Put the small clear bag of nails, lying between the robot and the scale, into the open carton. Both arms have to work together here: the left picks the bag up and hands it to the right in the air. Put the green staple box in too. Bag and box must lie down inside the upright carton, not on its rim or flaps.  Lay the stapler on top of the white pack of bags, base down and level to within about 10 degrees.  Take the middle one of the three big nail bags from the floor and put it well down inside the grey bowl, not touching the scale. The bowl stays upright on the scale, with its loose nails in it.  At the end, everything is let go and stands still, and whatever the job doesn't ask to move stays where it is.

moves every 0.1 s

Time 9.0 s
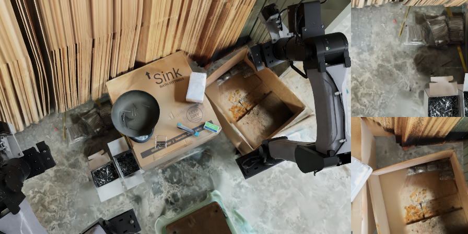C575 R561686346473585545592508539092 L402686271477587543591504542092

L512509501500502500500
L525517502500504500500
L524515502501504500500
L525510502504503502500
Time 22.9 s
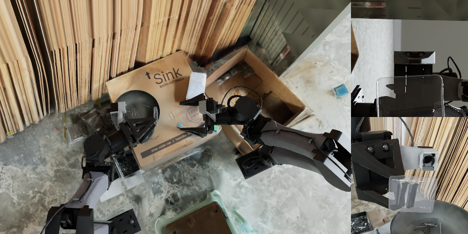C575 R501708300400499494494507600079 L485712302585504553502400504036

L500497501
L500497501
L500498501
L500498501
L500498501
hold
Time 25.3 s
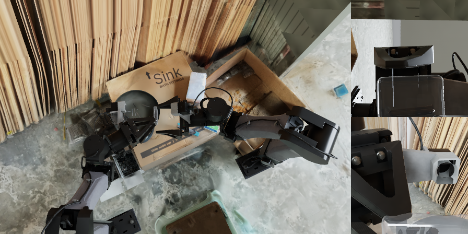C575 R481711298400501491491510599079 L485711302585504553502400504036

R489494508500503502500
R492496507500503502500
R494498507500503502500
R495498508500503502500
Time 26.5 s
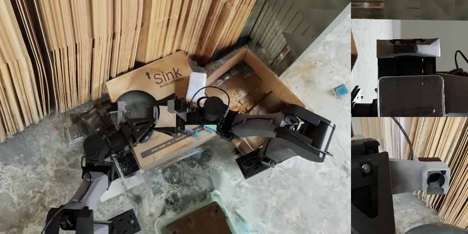C575 R479709300400499495495509599079 L485711302585504553502400504036

hold
R500501500500499500460
R500501500500499500460
R500500500500499500460
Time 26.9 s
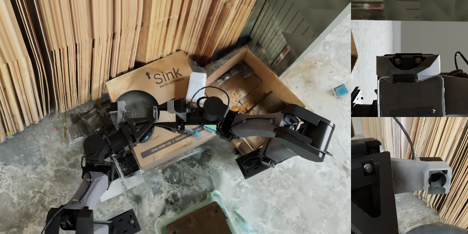C575 R479710300400499494494509599047 L485711302585504553502400504036

R501500500500500500460
R501500500500500500460
R501500500500500500460
L501500499500500500524
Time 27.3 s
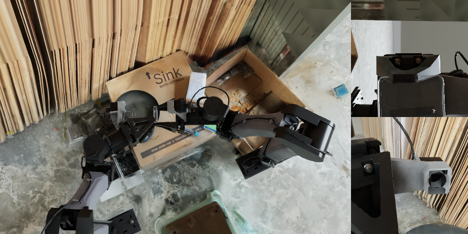C575 R479710300400499494494509599047 L485711302585504553502400504037

L501500499500500500524
L500500499500500500521
hold
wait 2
R514506505498501496490 L492505501498500503500
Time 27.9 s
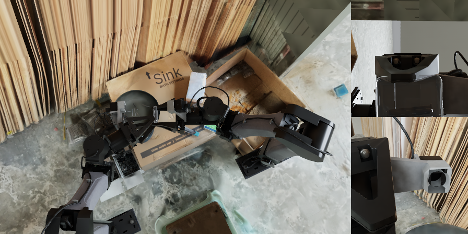C575 R479710300400499494494509599047 L485711302585504553502400503059

R527511511497503491490 L485508502496499507500
R527512509497502491490 L485508502496499507500
R532519508495502487490 L483509502496499508500
R535530506493501483490 L482515501494500509500
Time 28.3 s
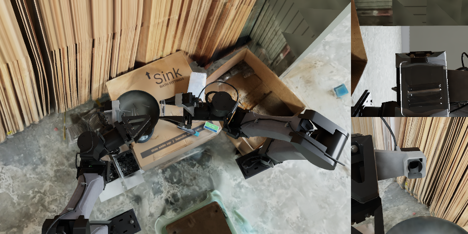C575 R486708305400503500500511599047 L480711303583510555509401504059

R542538508492502480490 L478518502492499510500
R534534503493500483490 L483515501493500508500
R534536501493499482490 L483516499492501509500
R537539501491499481490 L481518498492501509500
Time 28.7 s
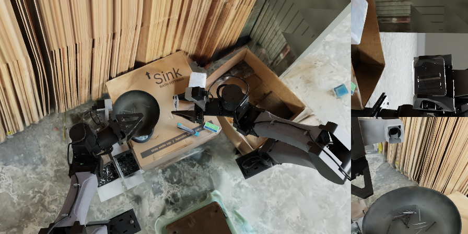C575 R496712311401515505508514599047 L474714305580520557519402509059

R544539505491501480490 L476518499491500511500
R535533499492499484490 L482516497493500508500
R534534496491498483490 L483517495492501508500
R536533497490498483490 L481519495491501509500
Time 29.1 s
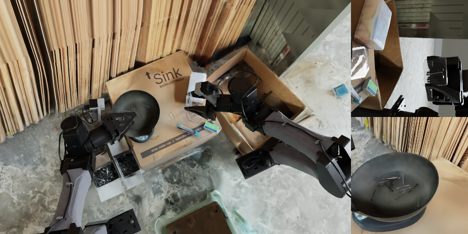C575 R507720316405530510516518597047 L467717305576531557528405514059

R542530502491499482490 L476517498491500510500
R532519498493498487490 L481516498492500508500
R531517496493496487490 L481524497490499508500
R533518495492496487490 L479530497487498509500
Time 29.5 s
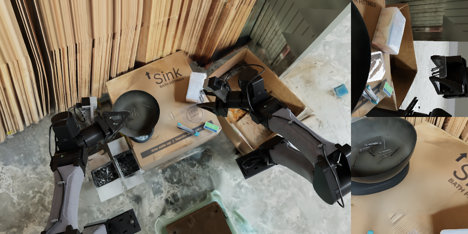C575 R518726321411543513523520595047 L461717306573539557537408515059

R540519501492499486490 L474530500487497511500
R530517495492497489490 L479525499489498508500
R530521492490496488490 L479525498489498508500
R532521492489497488490 L477526497488498509500
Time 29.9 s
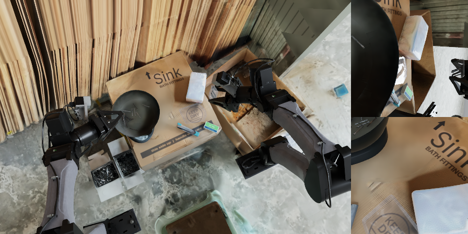C575 R529731326418555515530520593047 L454721307567549556546414521059

R539521498489499487490 L473526499488497510500
R529516493491498490490 L479523498489498508500
R529517492491498490490 L479525497489498508500
R532518494490498488490 L478526497488498508500
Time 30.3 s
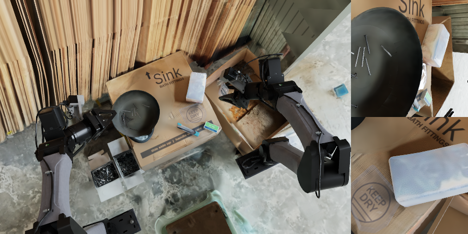C575 R539735330424564515535520592047 L447724308560558555554420525059

R541521500489501486490 L473526498488497510500
R532517496490500488490 L478523497489497507500
R531517493490499488490 L478524496489497508500
R533518493489500488490 L477525497488497508500
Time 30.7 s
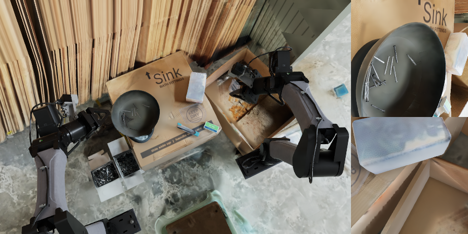C575 R550740335434573515541519589047 L440727309552566554562427530059

R539520498488502486490 L473526498487497509500
R531516494489501489490 L478524497489497507500
R530517492489500489490 L479525495488497507500
R532518493488501488490 L478527495488497508500
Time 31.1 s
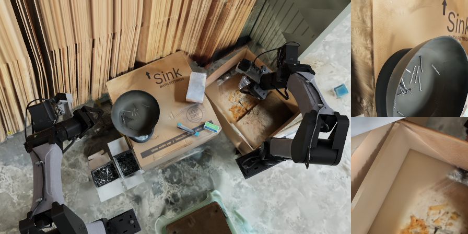C575 R561745340444582515548516586047 L433730310544574552568435535059

R538521496487502487490 L474528498488497509500
R529517493488501490490 L478525496489497507500
R528520491488501489490 L479527496488497508500
R528524491488502488490 L478528496488496508500
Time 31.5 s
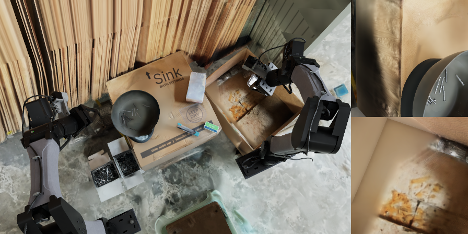C575 R571751343455589513553514584047 L426734311535580549573444539059

R533529494487503487490 L475531498488496510500
R527523494489503490490 L480529496489496507500
R524526497491503489490 L480532496489496508500
R522530497492503488490 L478535498489496509500
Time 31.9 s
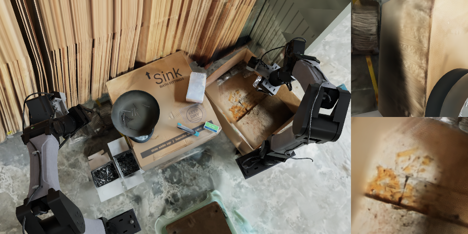C575 R580759345467594509558513580047 L421739311526586545577454544059

R523536498491504487490 L476538501489496511500
R519543495490504488490 L476543503489496512500
R514546492491505489490 L478545506491496513500
R509546489491505489490 L480545507492496513500
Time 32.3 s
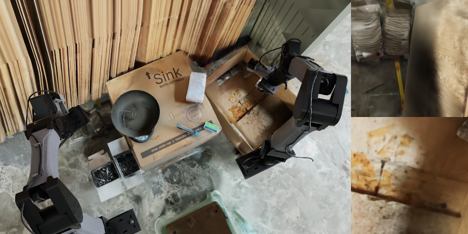C575 R586771348479597507562508578047 L414749311514591538580467550059

R504549484491505490490 L483547508492496513500
R499550482490505491490 L488550507492496513500
R497550481491505491490 L490552505492496512500
R498550482491505492490 L492553504492495511500
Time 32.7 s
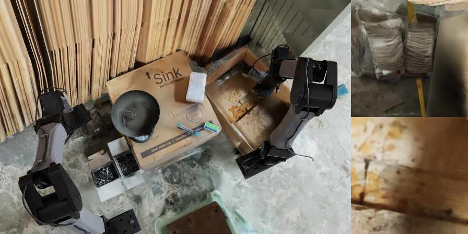C575 R587786348488599504566505575047 L411758315503594535583479551059

R499546482492504492490 L493552500492494509500
R500542482492504493490 L495550497492494508500
R500534481493503494490 L496544495492495506500
R499529481493503496490 L497539494493495505500
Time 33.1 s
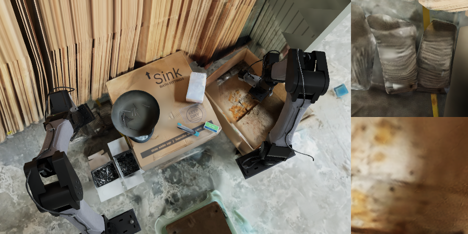C575 R587797349494600503568502573047 L409767317495595532584487553059

R499524480493502498490 L498536493493495504500
R498522479493501499490 L499533493494495504500
R498519478492501499490 L500532492494496503500
R498517478492501499490 L500530491494496502500
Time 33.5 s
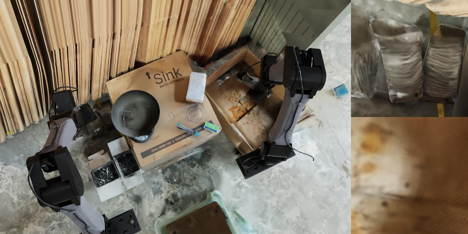C575 R587802349495600504569501572047 L408771318491595531584491554059

R498516477492501499490 L500530490493496502500
R497516477492500499490 L501530489493496502500
R497516477491500500490 L502530490493496501500
R497514476491500500490 L502528490494496501500
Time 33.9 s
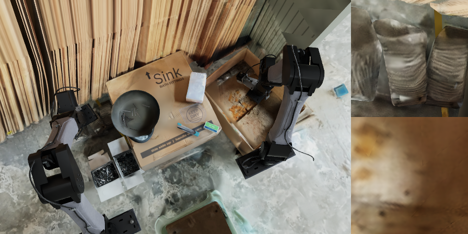C575 R587805349495600504569501572047 L408773319489595530584493554059

R497510477491500500490 L501525490494496501500
R497507479492500500490 L501523490494496500500
R497506479492500500490 L502522489494496500500
R497506478492500500490 L502522489494497500500
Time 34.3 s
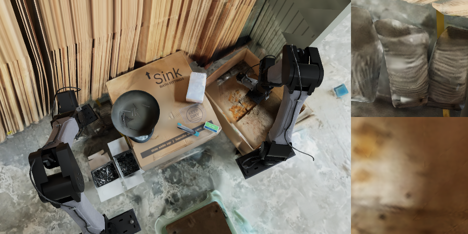C575 R587806349495600504569500572047 L408774318488595529583494555059

R497506478491500500490 L502522489494497500500
R497506478491500500490 L502519490495497500500
R498505480492500500490 L501512492497498500500
R499503484494500500490 L500505495
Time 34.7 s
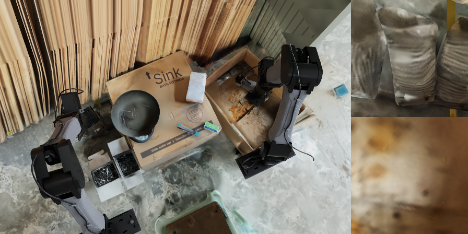C575 R587807346495600500569503572047 L408779316487596525582496557059

R499501489496500500490 L500502497
R500500492
R500500495
R500500497
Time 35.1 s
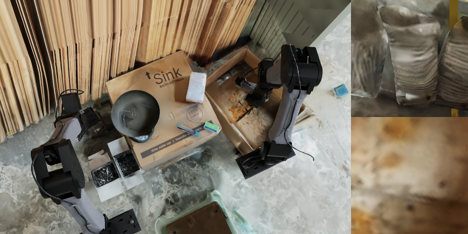C575 R586808343495600497569506572047 L408779316487596525582496558059

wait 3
R500500502
R500500502
R500500502
R500500502
R500500502
R500500502
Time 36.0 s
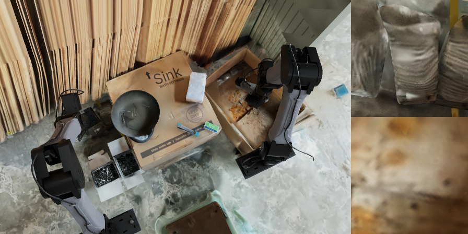C575 R586808343495600496569506572047 L408779316487596525582496558059

R500500502501500500520
R500500502501500500520
R500499502501500500517
hold
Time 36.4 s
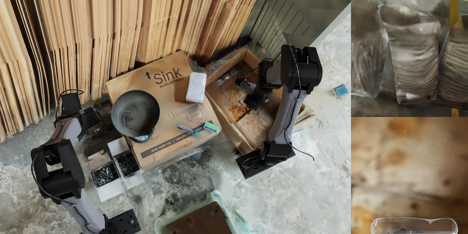C575 R586808343495600496569506572065 L408779316487596525582496558059

R500500502
hold
R499484501
R498469500501499501500
R496446499502498501500
R494428500502497502500
